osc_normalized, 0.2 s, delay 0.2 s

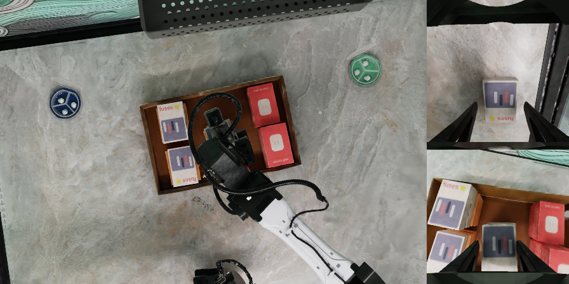R 460 11 100, 54 12 -83, 23 -97 1, 62. L 118 64 34, -2 -19 -98, -100 0 2, 77. Camera 406 35 1273, 4 -1 -100, -14 -99 0

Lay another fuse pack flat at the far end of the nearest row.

[-0.009, 0.007, 0.071, 0.018, -0.018, 0.001, 0.06, 0.121, 0.055, 0.048, -0.018, 0.006, 0.114, -0.68]
